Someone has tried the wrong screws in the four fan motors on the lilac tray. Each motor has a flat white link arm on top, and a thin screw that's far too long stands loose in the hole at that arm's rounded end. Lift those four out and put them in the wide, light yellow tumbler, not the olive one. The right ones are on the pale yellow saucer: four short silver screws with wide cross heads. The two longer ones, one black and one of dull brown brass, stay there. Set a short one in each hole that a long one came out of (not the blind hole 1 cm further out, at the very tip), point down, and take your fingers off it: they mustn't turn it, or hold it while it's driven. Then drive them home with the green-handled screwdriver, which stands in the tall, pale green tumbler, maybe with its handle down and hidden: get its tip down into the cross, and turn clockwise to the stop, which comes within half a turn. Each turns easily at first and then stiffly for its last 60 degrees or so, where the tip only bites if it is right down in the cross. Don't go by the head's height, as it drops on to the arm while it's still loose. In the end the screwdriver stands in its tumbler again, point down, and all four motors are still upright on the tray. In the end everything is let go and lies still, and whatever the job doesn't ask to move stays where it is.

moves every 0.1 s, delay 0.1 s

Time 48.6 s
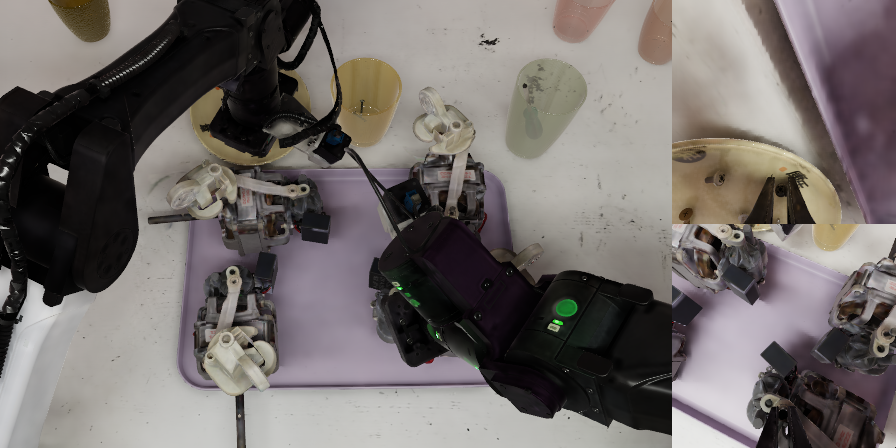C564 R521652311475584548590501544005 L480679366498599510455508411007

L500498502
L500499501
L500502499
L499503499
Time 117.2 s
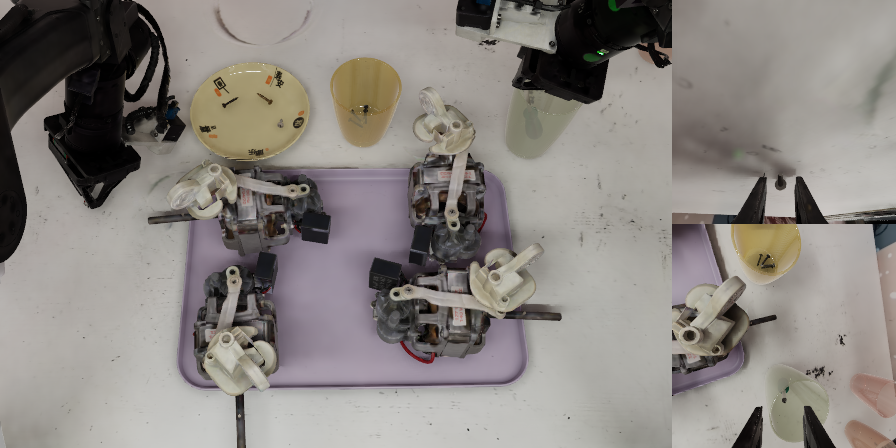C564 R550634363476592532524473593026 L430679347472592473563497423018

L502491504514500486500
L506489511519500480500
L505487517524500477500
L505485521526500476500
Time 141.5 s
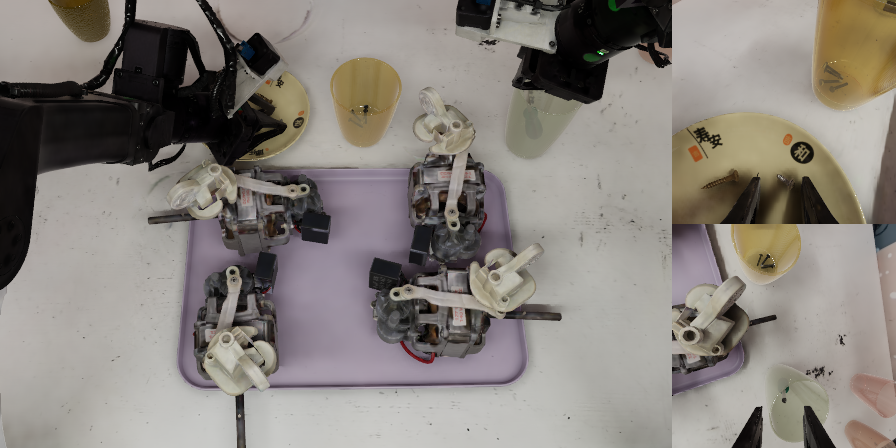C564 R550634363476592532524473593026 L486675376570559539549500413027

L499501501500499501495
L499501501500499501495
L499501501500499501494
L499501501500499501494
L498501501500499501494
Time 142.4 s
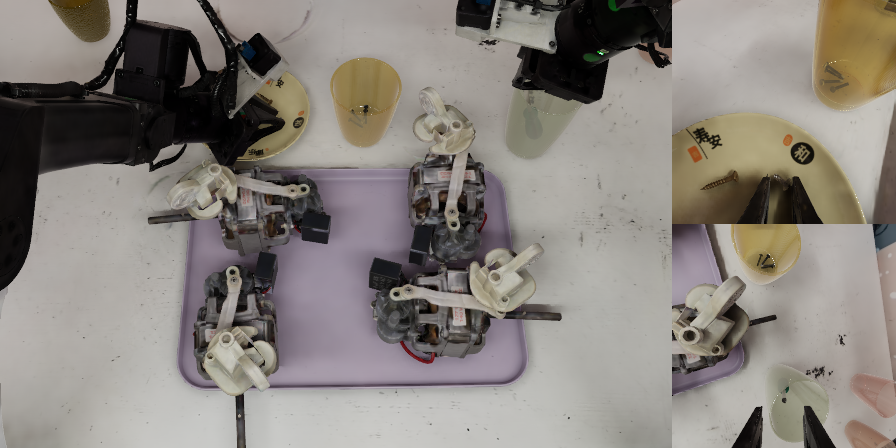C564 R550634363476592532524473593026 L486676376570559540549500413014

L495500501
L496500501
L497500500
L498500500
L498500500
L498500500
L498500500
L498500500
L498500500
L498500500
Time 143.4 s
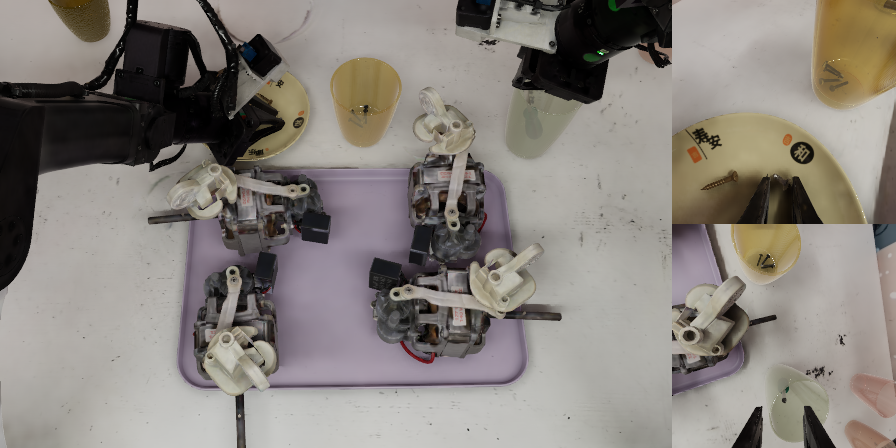C564 R550634363476592532524473593026 L486676376570559540549501413014

hold
hold
hold
hold
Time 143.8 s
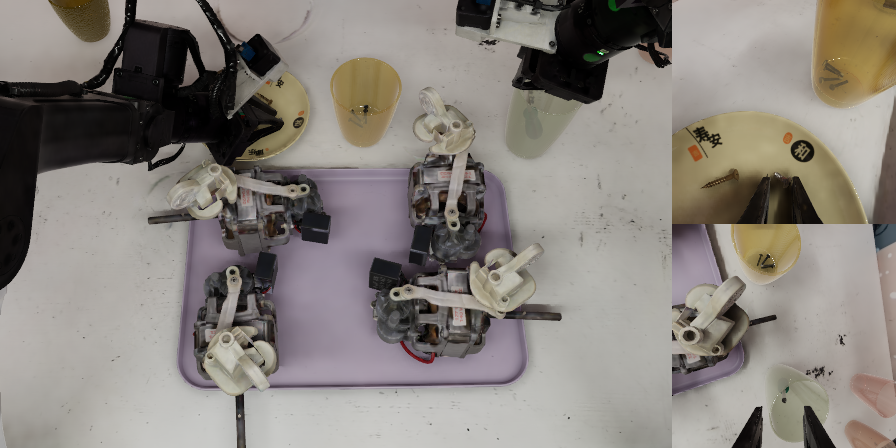C564 R550634363476592532524473593026 L486676376570560539548500413014

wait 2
L501499500499499499500
L502499500498499499500
L504499498496501497500
L505499497494502496500
L507500495494505496500
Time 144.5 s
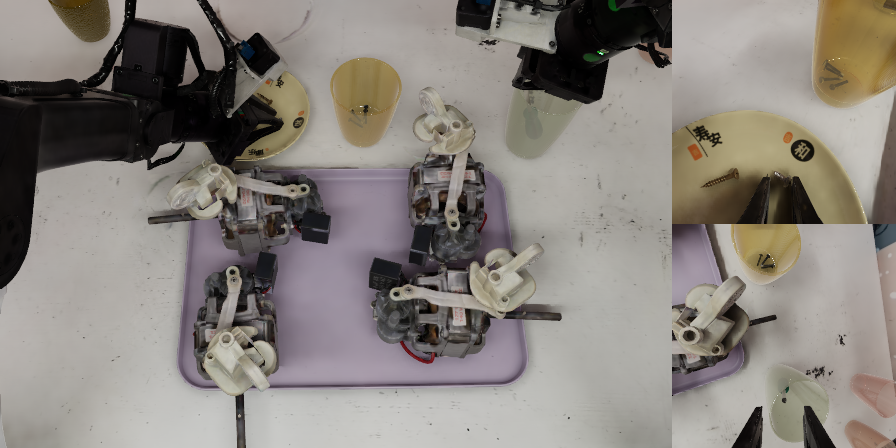C564 R550634363476592532524473593026 L486676376571560538548498413014

L508500494494507496500
L508500493496509497500
L508500492498511498500
L507500493500512498500
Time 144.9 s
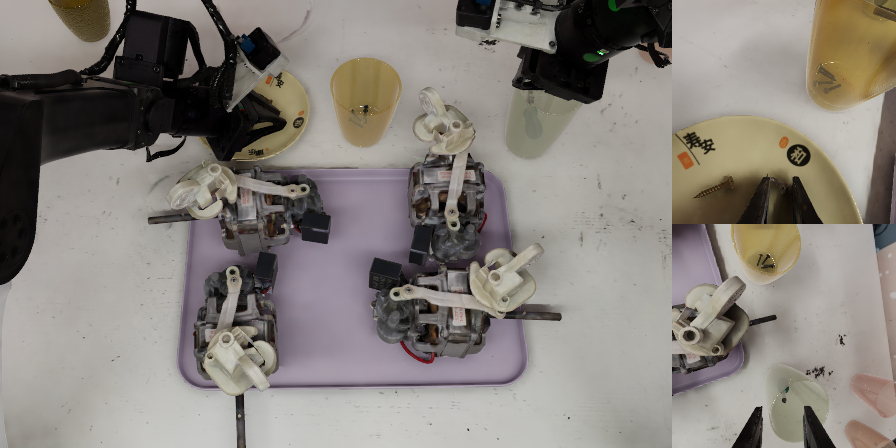C564 R550634363476592532524473593026 L487676376574560532544493411014

L507500494500512498500
L506500495501509498500
L505499496501507499500
L504499497501504499500
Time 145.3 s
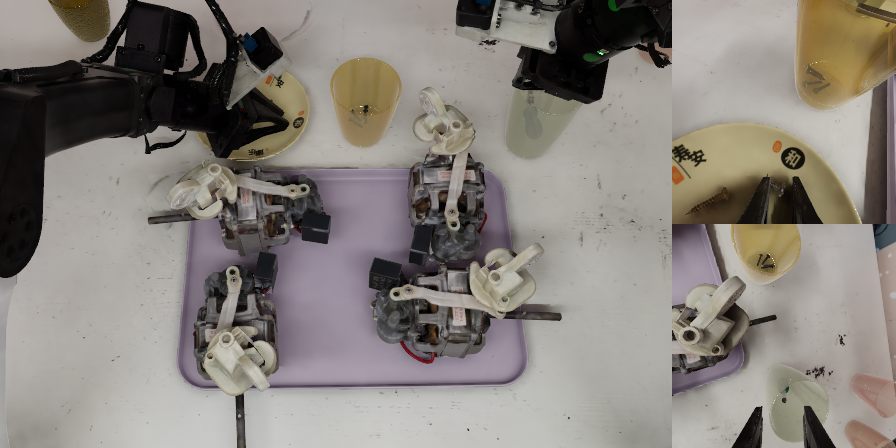C564 R550634363476592532524473593026 L488675375577559525536493407014

L504498500
L502498503503499499500
L501497506504496500500
L499497506505491501500
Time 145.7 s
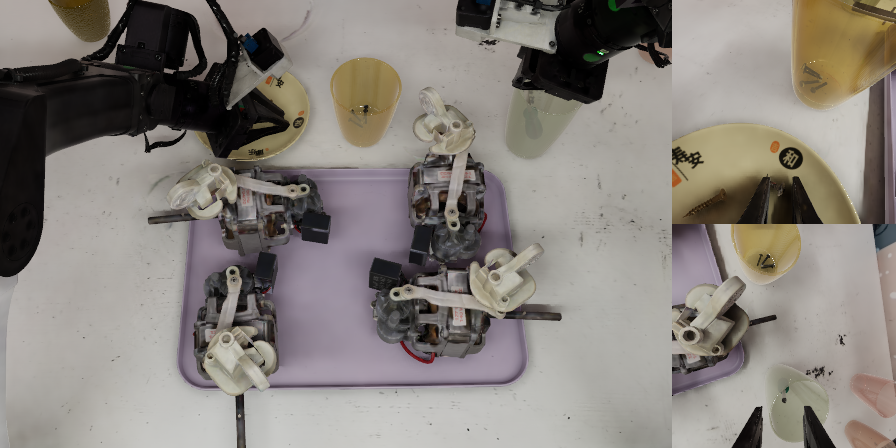C564 R550634363476592532524473593026 L488675375577559525535493407014

L496496506505488501500
L496497502504487503500
L495498500503486504500
L497499498502489504500
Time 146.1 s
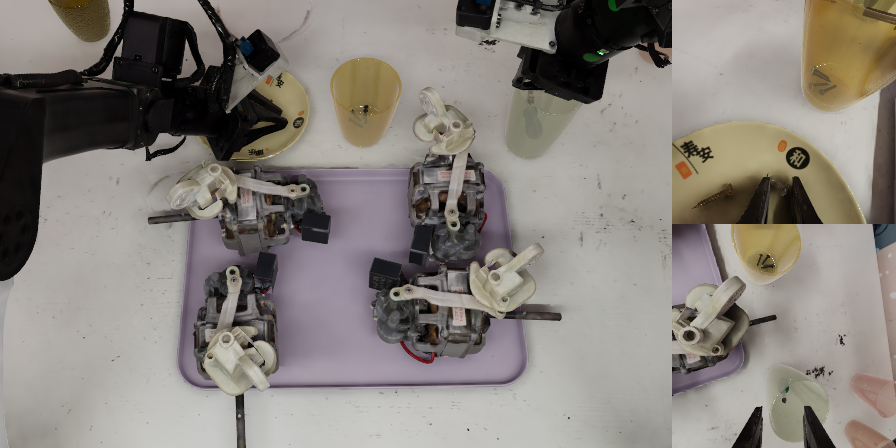C564 R550634363476592532524473593026 L487676376576557532542496409014

L498500496500492503500
L500499497499495503500
L500499497499496503500
L499499497499496503500
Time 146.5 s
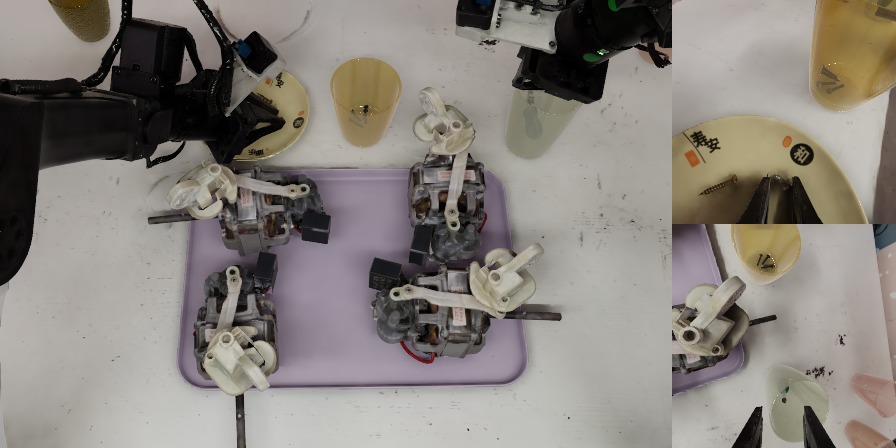C564 R550634363476592532524473593026 L486676376574557537546497411014

L499499497499496503500
L500500496500497503500
L500499496500497503500
L500500497500497502500
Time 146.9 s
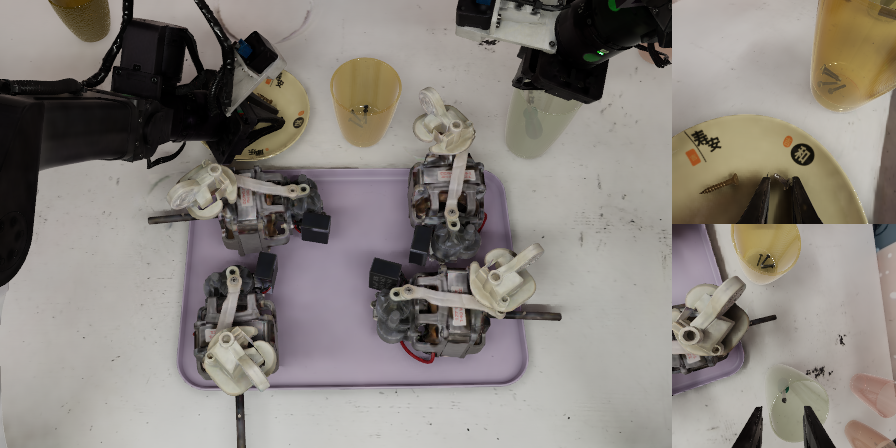C564 R550634363476592532524473593026 L486676376572558538548498412014

L499500498
hold
hold
hold
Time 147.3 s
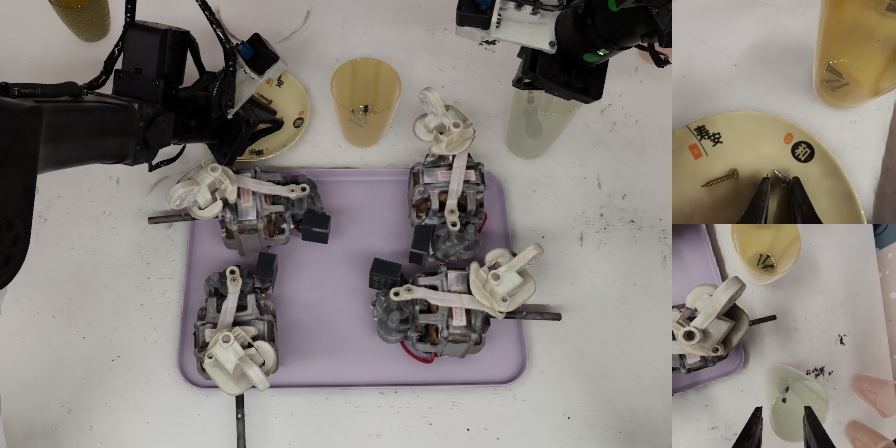C564 R550634363476592532524473593026 L486676376570559540550499414014

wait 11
L501496499499500502500
L501493499498499505500
L499493498494495510500
L497493499491491514500
L497490502490487517500
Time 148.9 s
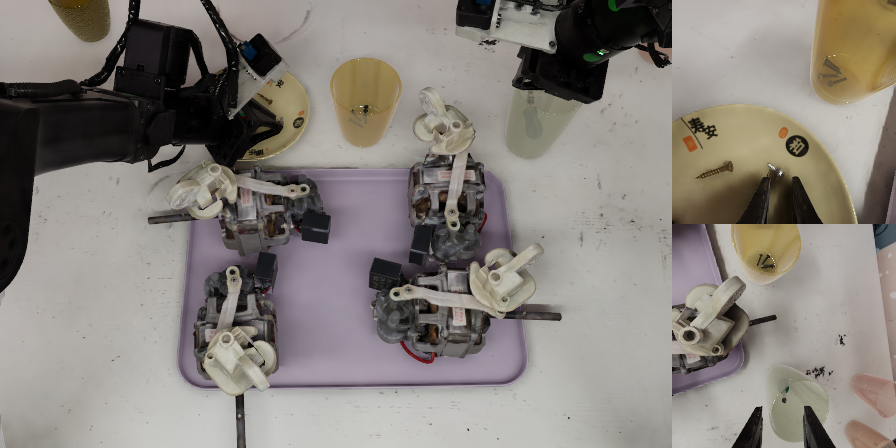C564 R550634363476592532524473593026 L486676374566565538552497415014

L496488504489484518500
L495487506489481516500
L494485508490478514500
L494484510492475511500
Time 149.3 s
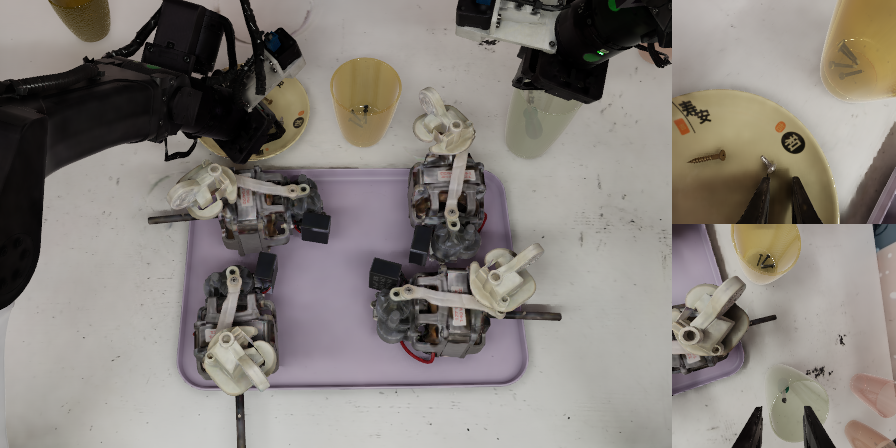C564 R550634363476592532524473593026 L486676373549580535563495422014

L495484512494474509500
L497485513496473508500
L498487513498472507500
L499489514500471505500
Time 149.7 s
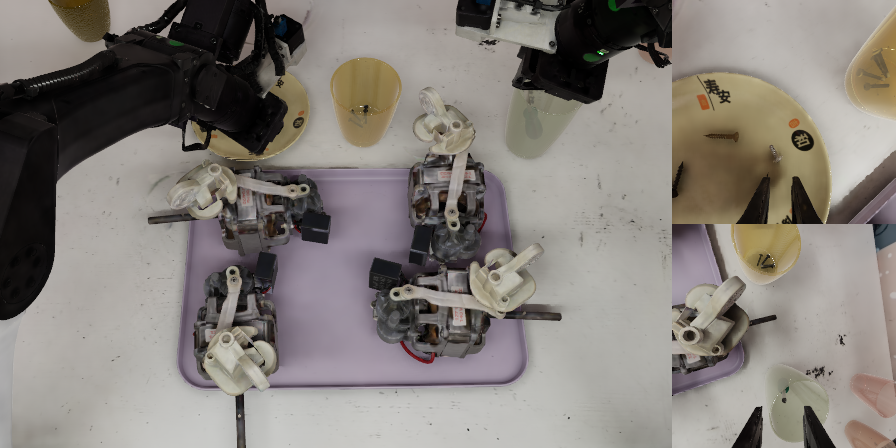C564 R550634363476592532524473593026 L485674373532588536579496439014

L499493514501471504500
L499495515503470502500
L500496517505470501500
L501499517507470499500
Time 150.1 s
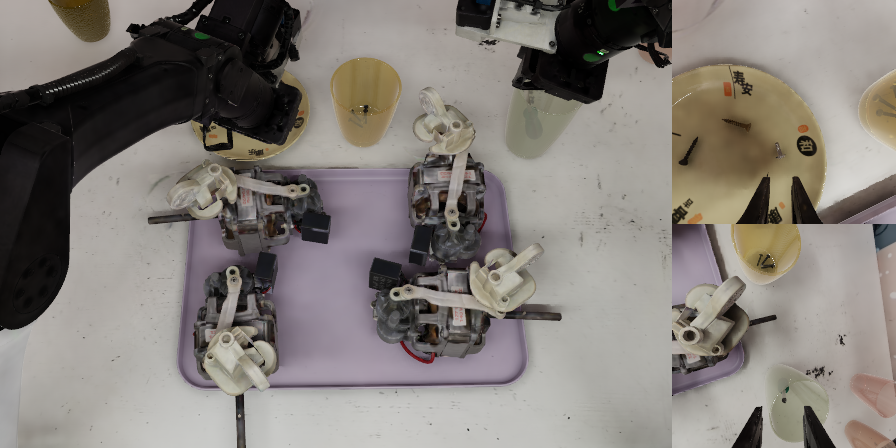C564 R550634363476592532524473593026 L485672374518590540592498461014

L502499517509470498500
L502500516510474497500
L502502514510478497500
L501504512509483497500
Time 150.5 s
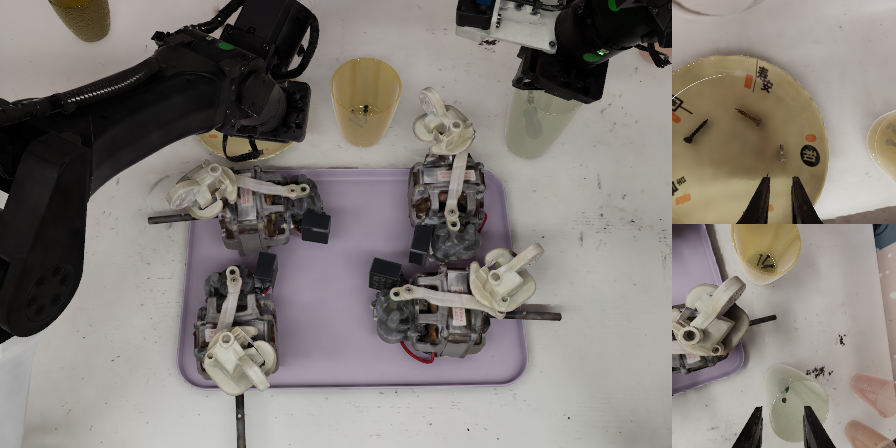C564 R550634363476592532524473593026 L485672374508588546599499485014

L501503512507488498500
L502499514507492498500
L503497515507495499500
L503498514507497500500
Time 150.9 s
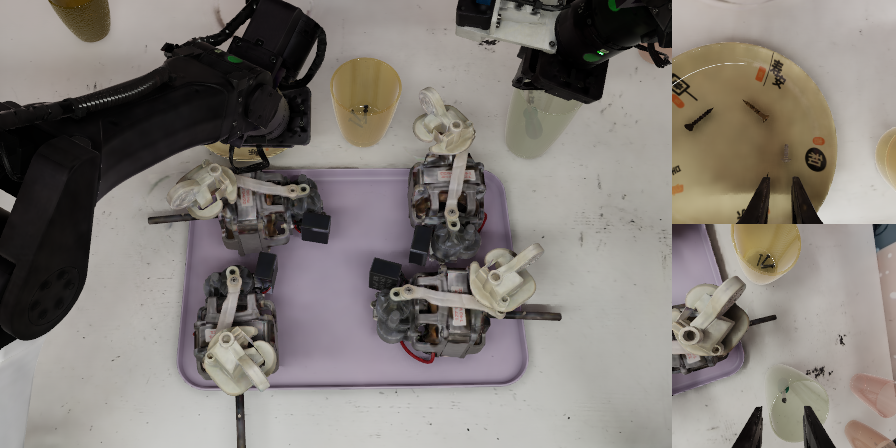C564 R550634363476592532524473593026 L485673374504588548600498495014

L503498513506498500500
L503498513506498500500
L503500511505499500500
L502500508503499500500
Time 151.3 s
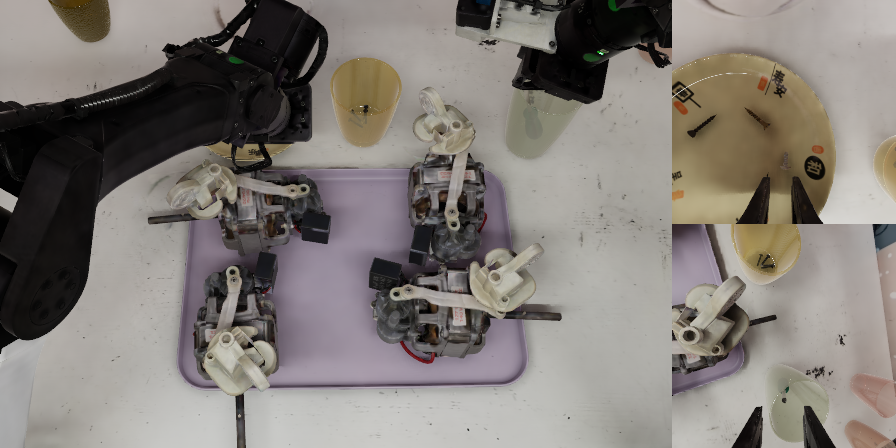C564 R550634363476592532524473593026 L485673375503586551600498497014

L502498506
L502496504
L502495504
L502496502
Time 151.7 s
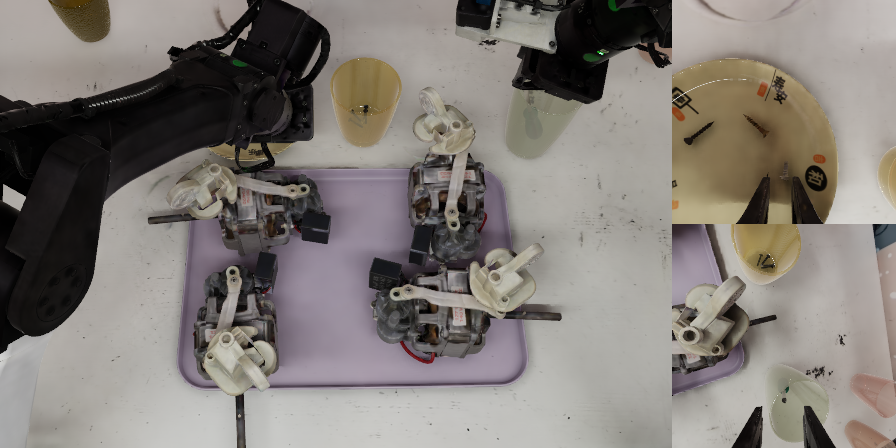C564 R550634363476592532524473593026 L485674377503585553600499497014

L501498500
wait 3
L500502499
L501505498
L501507498
L501509498
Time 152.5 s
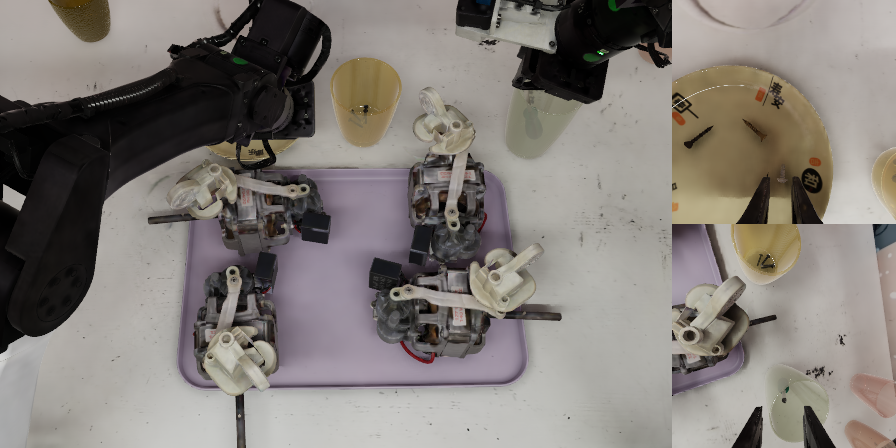C564 R550634363476592532524473593026 L486673377503585553600498497014

L500511499
L499513498
L499512497
L498511496
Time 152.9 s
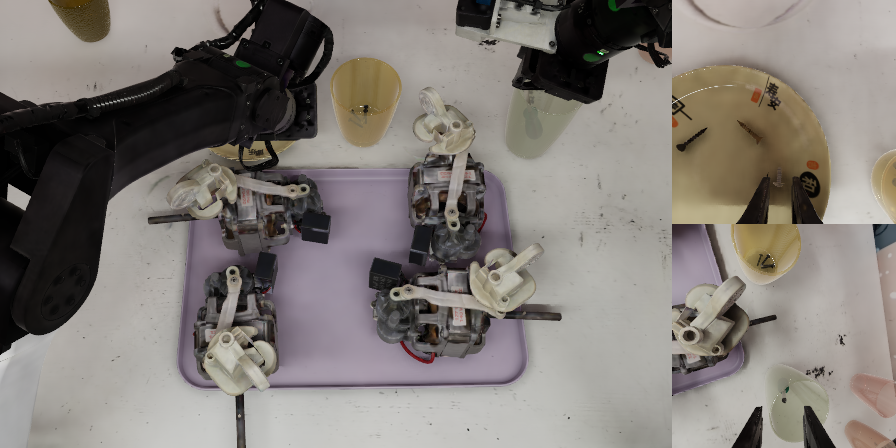C564 R550634363476592532524473593026 L486674378503584554600498497014

L498510496
L498511495
L497511495
L497511494
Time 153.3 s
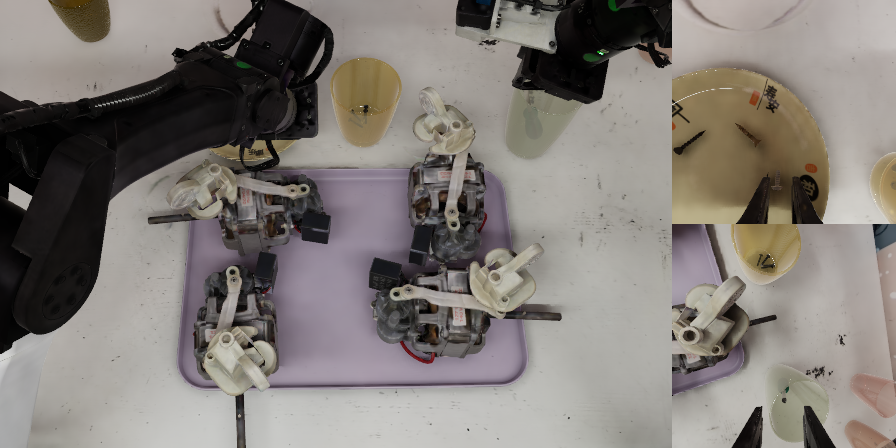C564 R550634363476592532524473593026 L486674378504584555600497497014

L497511494
L497511494
L497509495
L498506497
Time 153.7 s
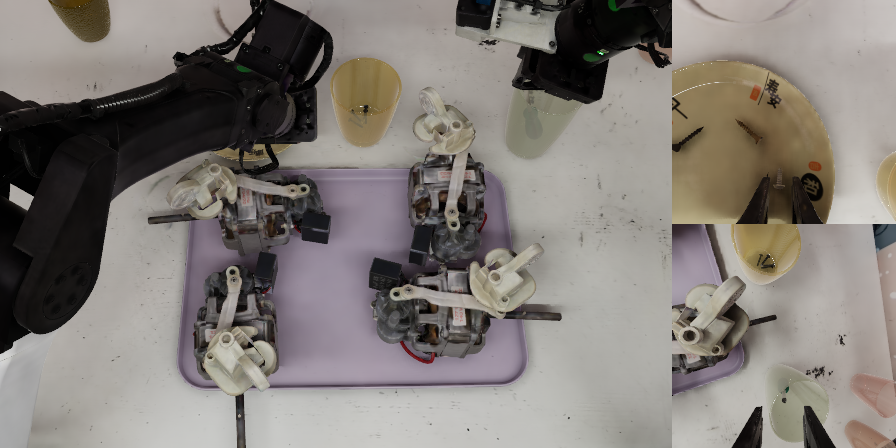C564 R550634363476592532524473593026 L486676377503584554600498497014

L499502499
hold
hold
hold
